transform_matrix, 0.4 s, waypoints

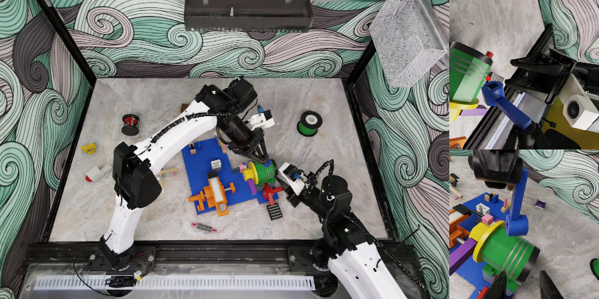R 222 -176 163, 74 57 -36, 67 -69 27, 33. L 236 -113 233, -41 -66 -63, -38 -51 77, 15. Camera -90 0 890, 48 -1 -88, 0 -100 1
right matrix: 0.094 0.669 0.737 0.222 0.440 -0.692 0.572 -0.176 0.893 0.271 -0.360 0.163; gripper: 0.033
left matrix: 0.830 -0.378 -0.410 0.236 -0.556 -0.508 -0.657 -0.113 0.040 0.774 -0.632 0.233; gripper: 0.015

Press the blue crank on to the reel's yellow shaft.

right matrix: 0.093 0.663 0.743 0.222 0.441 -0.696 0.566 -0.179 0.893 0.275 -0.357 0.163
left matrix: 0.938 -0.072 -0.340 0.266 -0.302 -0.654 -0.694 -0.073 -0.173 0.753 -0.635 0.253; gripper: 0.000
